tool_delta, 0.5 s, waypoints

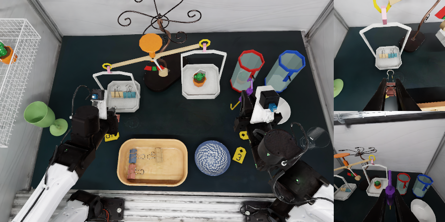R 178 556 275, -9 9 99, 100 1 9, 14. L -242 711 307, 8 60 79, 99 1 -11, 17. Camera 876, -6 92 39, 100 7 0

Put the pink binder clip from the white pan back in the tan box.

R500500500500500500486 L450631419448490550493
